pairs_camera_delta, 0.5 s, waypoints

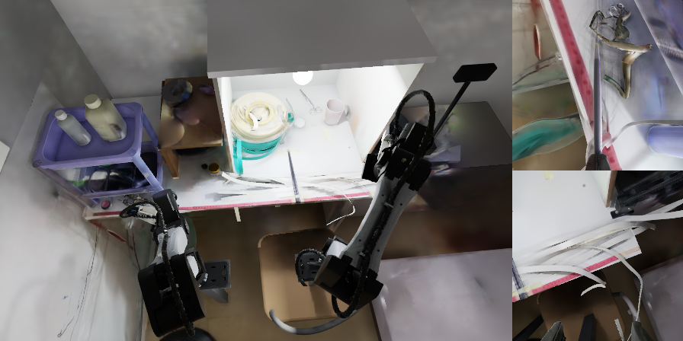R 328 2 777, 15 2 99, 96 23 -15, 48. L -336 146 969, -57 -5 82, 26 -96 12, 3. Camera 938, -2 -49 -87

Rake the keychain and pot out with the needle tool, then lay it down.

R: position x=+0 y=+0 z=+0 grip=+1 | L: position x=+34 y=+25 z=-15 rotation rx=-3.4 ry=-1.8 rz=-1.4 grip=-3
